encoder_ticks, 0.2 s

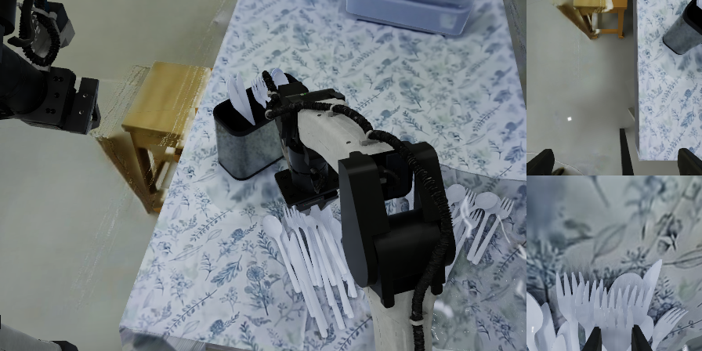R joints 27 124 98 -62 8 -4, 390 -58 43, 11 -11 -99, 50 -86 15, 22. L joints 13 78 99 -83 5 11, 282 278 303, 48 2 -88, 2 -100 -2, 94. Camera -143 -79 777, 62 13 -78, 20 -98 0
2356,3455,3166,1345,2144,2007,22,2194,2935,3172,1107,2105,2170,94

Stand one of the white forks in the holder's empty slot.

2360,3430,3176,1330,2144,2011,0,2194,2935,3172,1107,2105,2170,94
